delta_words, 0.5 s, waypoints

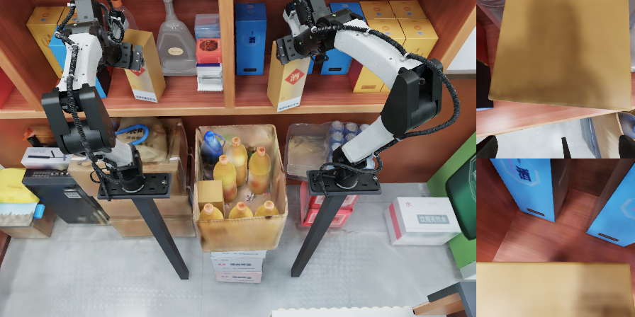R 151 644 795, -24 76 60, 93 0 37, 78. L -334 660 780, 10 79 61, 99 -1 -16, 94. Camera 868, -1 84 55, 100 1 0

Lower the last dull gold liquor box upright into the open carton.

R right 18 up 39 near 69 tipaway 9 ccw 2 tipleft 5 close 41 L right 0 tipaway 0 open 1
